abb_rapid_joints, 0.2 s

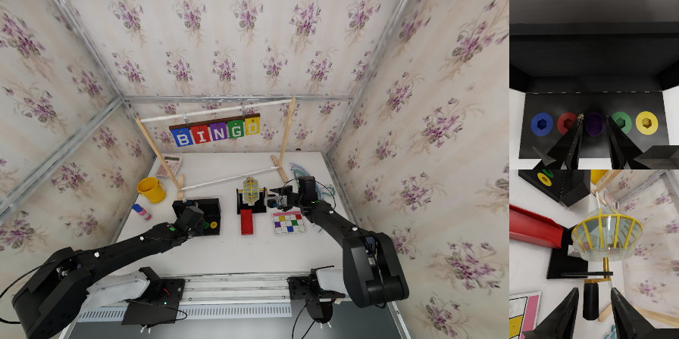R joints 7 81 40 0 -40 -86, 338 -151 137, 49 71 -50, 69 4 73, 44. L joints -35 73 27 -17 -20 -32, 249 201 36, 55 4 -84, 5 -100 -1, 33. Camera -56 -60 791, 64 -2 -77, -2 -100 1
T_ROB_R: MoveAbsJ [7.5,81.3,39.7,0.3,-40.2,-86.0], vmax, fine, tool0;
T_ROB_R: g_MoveTo 43.8;
T_ROB_L: MoveAbsJ [-35.1,73.2,27.4,-17.0,-19.7,-32.5], vmax, fine, tool0;
T_ROB_L: g_MoveTo 32.9;

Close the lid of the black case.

T_ROB_R: g_MoveTo 44.9;
T_ROB_L: MoveAbsJ [-35.2,71.9,28.6,-19.7,-19.8,-32.6], vmax, fine, tool0;
T_ROB_L: g_MoveTo 33.0;
